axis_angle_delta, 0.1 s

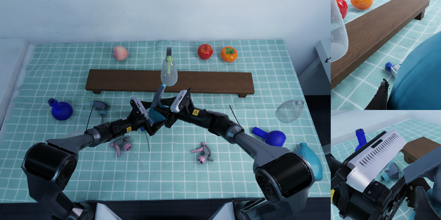R 356 11 196, 44 87 -24, 86 -48 -16, 27. L 359 15 117, 48 -83 -30, -86 -50 0, 81. Camera 22 -18 857, 43 1 -90, -1 -100 -2

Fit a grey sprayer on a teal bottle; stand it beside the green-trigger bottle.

right position: -0.8 0.3 -1.0; rotation: -0.13 -0.94 0.31 4.8; gripper: 0.0
left position: -0.2 -0.3 0.0; rotation: -0.29 0.80 -0.52 0.3; gripper: 4.2
